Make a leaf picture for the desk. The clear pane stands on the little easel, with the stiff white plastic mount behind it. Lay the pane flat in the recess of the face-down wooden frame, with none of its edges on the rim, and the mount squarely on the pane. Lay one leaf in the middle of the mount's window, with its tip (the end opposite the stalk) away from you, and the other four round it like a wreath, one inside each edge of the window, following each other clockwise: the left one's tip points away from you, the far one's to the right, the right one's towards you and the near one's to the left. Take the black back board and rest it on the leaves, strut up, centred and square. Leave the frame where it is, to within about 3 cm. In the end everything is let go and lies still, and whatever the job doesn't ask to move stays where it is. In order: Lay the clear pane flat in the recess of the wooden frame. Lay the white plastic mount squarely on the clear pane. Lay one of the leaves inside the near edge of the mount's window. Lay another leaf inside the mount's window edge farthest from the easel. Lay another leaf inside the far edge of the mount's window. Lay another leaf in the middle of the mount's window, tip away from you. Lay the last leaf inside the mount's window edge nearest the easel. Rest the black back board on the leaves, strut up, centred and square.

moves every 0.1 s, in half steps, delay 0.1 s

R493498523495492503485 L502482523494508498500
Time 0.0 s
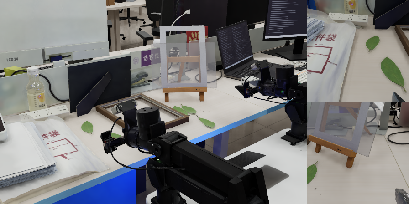C523 R589622594437516576577501564088 L472625500436522574576499565088

R486494543491482508485 L505462546488518495500
R476478543494474513492 L505442555491520498500
R469460542498470517485 L507438559493522499500
R471458549498472517486 L507444559489524498500
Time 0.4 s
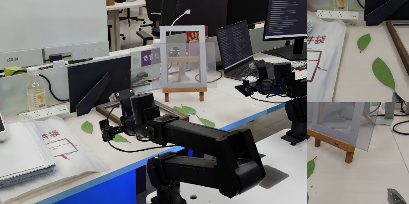C523 R588625602430523567570511570067 L472618509445533577582501558088

R475464547500474516493 L508450555489522498500
R476468546498474514488 L511452555487522497500
R476470548497474513488 L512454556486524495500
R479474545495476512493 L511456552487522494500
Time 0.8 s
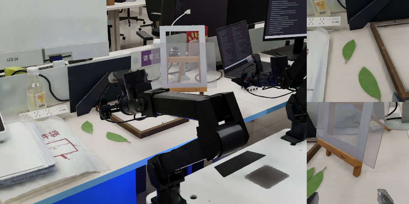C523 R584622612419521555559521578050 L473609520457541580589503546088

R479478545494476510490 L512458550487524494500
R479480548492474512491 L512456553484524494500
R482482545492476512495 L515458550487524494500
R482482545491476511495 L515460550487522494500
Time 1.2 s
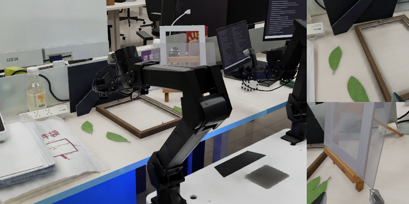C523 R581620621412519544547529583041 L473601529468549581594503535088

R482482548491474511495 L515458553484524494500
R483486544489476509500 L513458549484522494500
R484488539486476509500 L513460546485524492500
R484488539486478509500 L516464543485522492500
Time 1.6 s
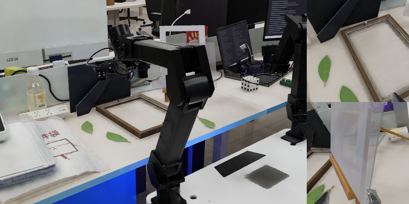C523 R578617632405515528532538587036 L474592540482558579598502520088

R487490533488480508500 L515468537487520494500
R490490523492484506500 L514476526490516496500
R490490521492486506500 L511488512494510498500
R492490522493486505500 L509496502498506499500
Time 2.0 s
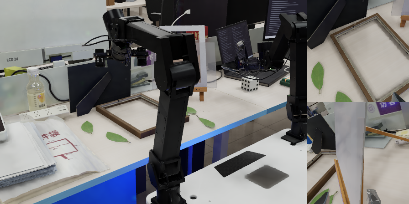C523 R576617637403513519523544587036 L475587546490564576599501512088

R491492519493488505500 L507498501
R494492513495488506500 L507496501
R495492512496490505500 L507496501
R495488512497490503500 L507496501
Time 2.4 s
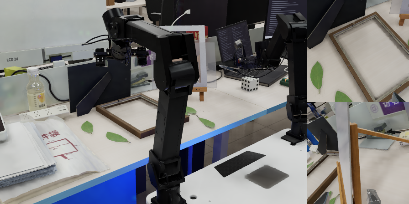C523 R575616642401511512516548586036 L476587546491564576599501511088

R495490512497492503500 L504496501
R495494512496492505500
R496494507497492503500
R497490503500494503500
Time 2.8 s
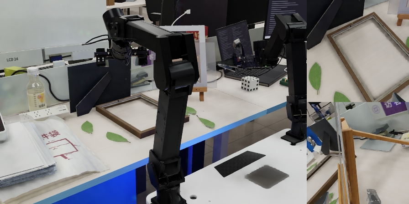C523 R574616644401510509513550586036 L476587546492564576599501510088

R498492499
R500494497
R500492497
R500494497
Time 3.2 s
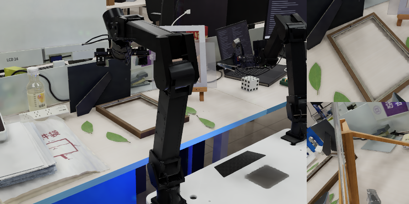C523 R574616644401509508512550586036 L476587546492564576599501510088

R498494499
R500496500
hold
hold
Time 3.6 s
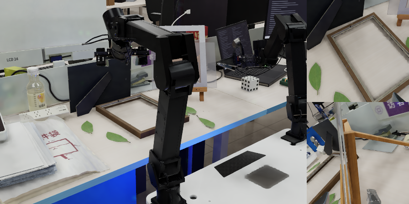C523 R574615644401509507510550586036 L476587546492564576599501510088

hold
R483502498501486498500
R464506495501474498500
R454512489498472499500
R452516485497476500500
R460510489497486500500
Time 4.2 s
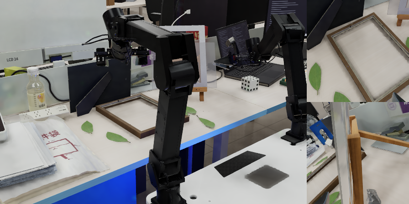C523 R566615644401509492497549587036 L476587546492564576599501510088

R465508491497494500500
R480504496500498500464
R492504501500500500464
R499508502497502497479
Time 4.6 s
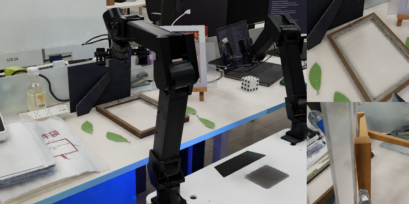C523 R562616642401508488493549587012 L476587546492564576599501510088

R499508502
R500506500
R500506500
R500492500501502498499
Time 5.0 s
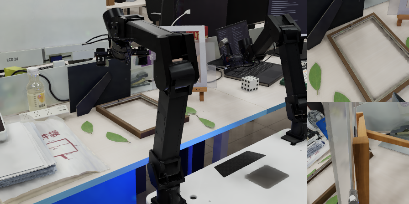C523 R562616643401509488494549587002 L476587546492564576599501510088

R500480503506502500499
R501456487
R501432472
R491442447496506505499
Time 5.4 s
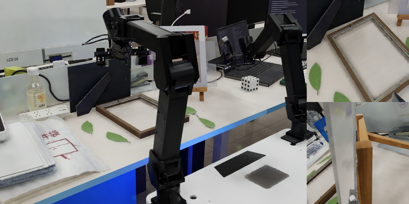C523 R562610641401510490496548588002 L476587546492564576599501510088

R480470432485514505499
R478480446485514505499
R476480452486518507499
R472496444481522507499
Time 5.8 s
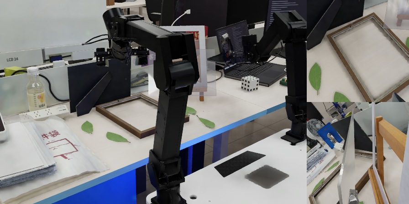C523 R559608630400508497502556583001 L476587546492564576599501510088

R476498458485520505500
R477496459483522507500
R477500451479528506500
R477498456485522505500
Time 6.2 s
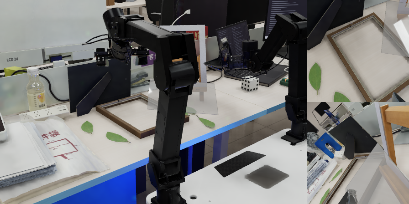C523 R554610617401507511512569571000 L476587546492564576599501510088

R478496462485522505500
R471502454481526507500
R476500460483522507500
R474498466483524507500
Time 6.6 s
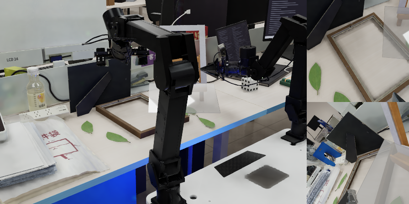C523 R549611608402507520518577561000 L476587546492564576599501510088

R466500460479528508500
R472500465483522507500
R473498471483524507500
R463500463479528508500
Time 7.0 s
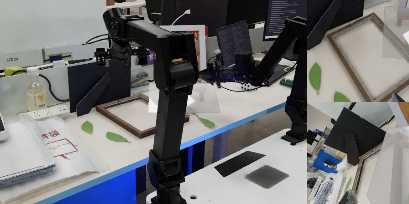C523 R542613599406509534525585547000 L476587546492564576599501510088

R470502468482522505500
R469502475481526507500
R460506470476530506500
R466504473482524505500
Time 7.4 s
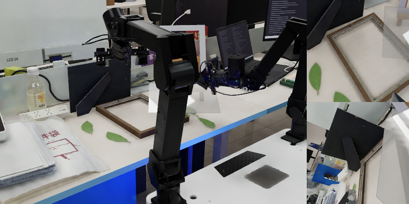C523 R535615592411511543528590534000 L476587546492564576599501510088

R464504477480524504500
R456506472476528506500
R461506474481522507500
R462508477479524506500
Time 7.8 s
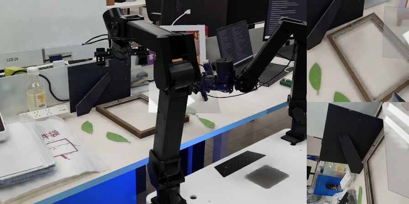C523 R526616584416516553529594518000 L476587546492564576599501510088

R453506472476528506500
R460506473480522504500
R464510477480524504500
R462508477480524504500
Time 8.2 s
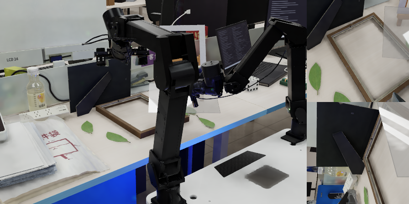C523 R517618578425522562528596499000 L476587546492564576599501510088

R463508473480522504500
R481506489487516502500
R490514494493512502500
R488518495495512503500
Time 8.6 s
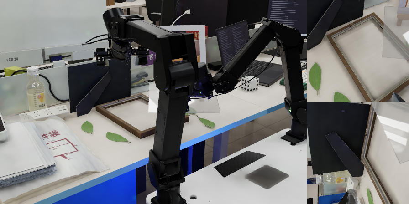C523 R511620574430527566526596489000 L476587546492564576599501510088

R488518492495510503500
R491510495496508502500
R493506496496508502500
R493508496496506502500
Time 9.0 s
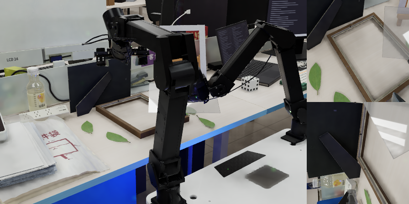C523 R509624572433529568525595484000 L476587546492564576599501510088

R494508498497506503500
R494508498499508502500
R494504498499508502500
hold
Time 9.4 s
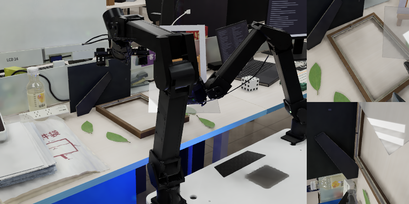C523 R507626571434531569524595481000 L476587546492564576599501510088

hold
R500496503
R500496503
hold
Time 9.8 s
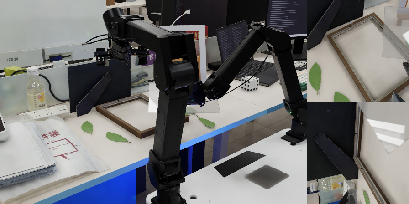C523 R507626571435531570524595480000 L476587546492564576599501510088

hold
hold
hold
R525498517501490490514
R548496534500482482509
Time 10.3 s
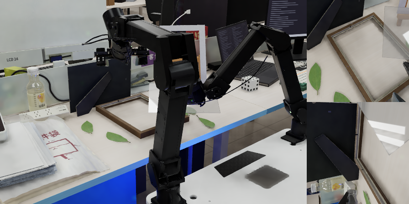C523 R508626571435531569525595481002 L476587546492564576599501510088

R548492536500480482505
R547496531502478480506
R554502529500474476507
R552500532501474477500
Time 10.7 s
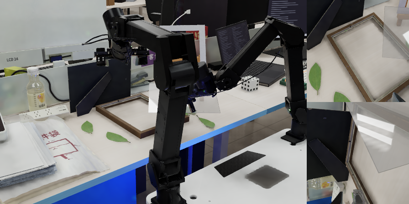C523 R518625579432539562538591484013 L476587546492564576599501510088

R552502532502474480508
R556506530502472480508
R557506532502472480500
R557506532502472480507
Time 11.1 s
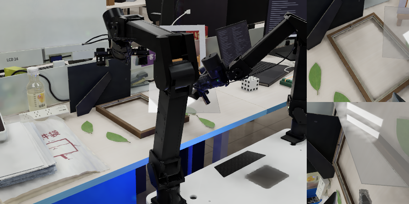C523 R531624588429548552552585491022 L476587546492564576599501510088

R560508531502472483506
R560510531502470486500
R540508519501476490500
R539508516501476493500
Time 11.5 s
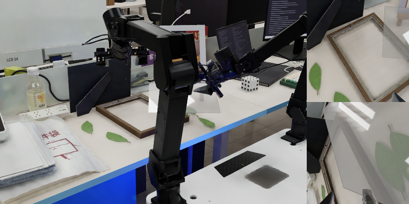C523 R541625595428554543559581498028 L476587546492564576599501510088

R550510522501474496500
R560512531501472496500
R537508516501478498500
R536510513500476503505
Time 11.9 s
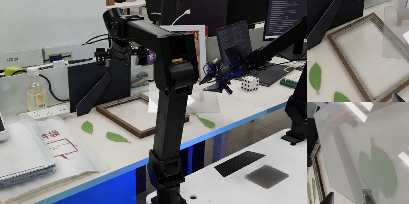C523 R551627601425557535562578505028 L476587546492564576599501510088

R547514522502474507505
R554516529502474507500
R535510515502476507500
R526506510502478507500
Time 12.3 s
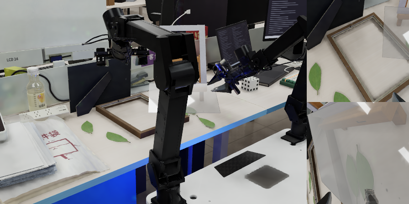C523 R560630607421555526559580512032 L476587546492564576599501510088

R526504510501480508500
R525504511502484507500
R519502506502484507500
R514500505500486506500
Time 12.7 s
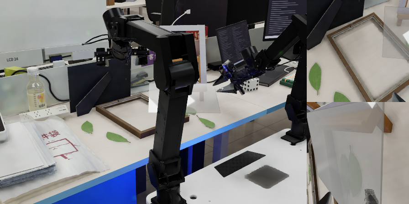C523 R566632611417553520556581517032 L476587546492564576599501510088

R510498501500488506500
R508498499500490506500
R508498499500490506500
R510498501500490506500
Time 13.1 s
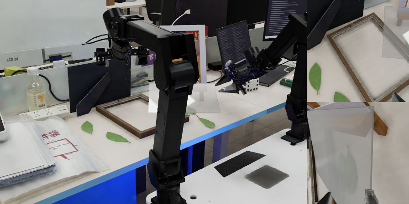C523 R569633612416551517554582520032 L476587546492564576599501510088

R508498499499490507500
R505498497498492506500
R500496494499494504500
R498494493499494504500
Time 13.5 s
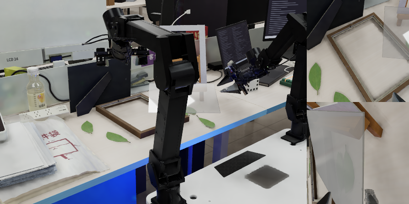C523 R571634613415551515553582521032 L476587546492564576599501510088

R498494493499494504500
R497494492499496504500
R495494493499496504500
R497496495
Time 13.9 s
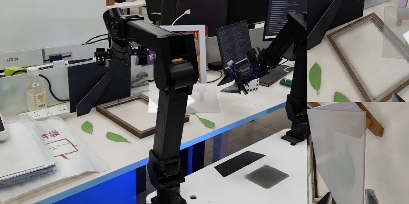C523 R570633613415550514552583521032 L476587546492564576599501510088

R500496497
hold
hold
hold
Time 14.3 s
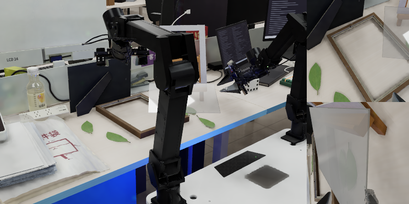C523 R570633613414549512551584521032 L476587546492564576599501510088

R494522500
R492544501
R487550502499500502500
R483542504
R479524506
